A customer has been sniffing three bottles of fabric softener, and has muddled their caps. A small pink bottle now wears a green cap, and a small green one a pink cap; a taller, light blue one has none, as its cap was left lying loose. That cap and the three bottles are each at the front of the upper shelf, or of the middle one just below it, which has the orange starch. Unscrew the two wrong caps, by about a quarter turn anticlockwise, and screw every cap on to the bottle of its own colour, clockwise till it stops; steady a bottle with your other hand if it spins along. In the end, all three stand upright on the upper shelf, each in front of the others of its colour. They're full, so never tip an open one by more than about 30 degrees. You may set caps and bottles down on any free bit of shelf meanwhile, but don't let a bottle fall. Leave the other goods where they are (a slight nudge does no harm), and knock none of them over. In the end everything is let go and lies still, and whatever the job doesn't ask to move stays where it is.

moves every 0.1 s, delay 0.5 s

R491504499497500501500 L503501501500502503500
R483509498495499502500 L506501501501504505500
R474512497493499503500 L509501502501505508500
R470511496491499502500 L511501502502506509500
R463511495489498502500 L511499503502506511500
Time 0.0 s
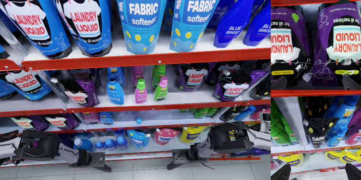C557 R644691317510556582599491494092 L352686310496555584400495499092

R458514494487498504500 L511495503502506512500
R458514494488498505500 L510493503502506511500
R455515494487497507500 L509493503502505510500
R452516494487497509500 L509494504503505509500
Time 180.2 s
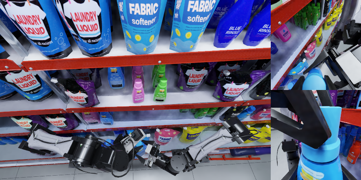C557 R494682287413498549549494587060 L500666286569561539551498414032

R498498485498472501490 L501498488503532498500
R499497483498472502490 L501498486503533498500
R499497480498470502490 L501498483503534497500
R500497479498470502490 L502498482502535496500
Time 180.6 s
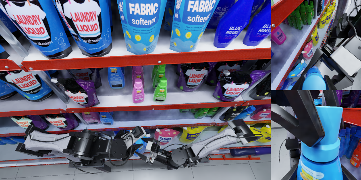C557 R494682289407499536535493593060 L501667289574562527536497407032

R501496478499469502490 L502497482502536496500
R502496478499469502490 L502496481502536495500
R503496478499469502490 L502496481502536495500
R503494477499469502490 L501493480502536495500
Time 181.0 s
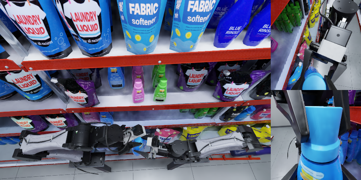C557 R493683290401500517517495598060 L500667290577563509514497401032

R503492477499469503490 L500490479502536494500
R503487477500468505490 L501487478502537492500
R503482477500474507490 L501483478502531490500
R504479479501480507490 L501480480503523488500
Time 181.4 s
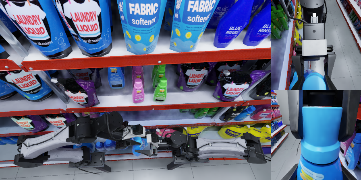C557 R493684289400501496496497600060 L500668290577563489488497401032

R504477482502487507490 L501479482503517488500
R503479487502490507490 L500481486503512489500
R502481489502492506490 L500483489503509491517
R502482491501493506490 L500485491503508492517
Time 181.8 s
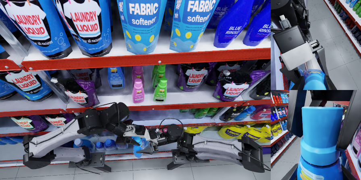C557 R493687287403504476476500597060 L500671290568566470466493406033

R501485494501495505490 L499487493503505493511
R499493499 L499490496502503495500
R498500502 L499493498502500497500
R498505504498503497490 L499494499
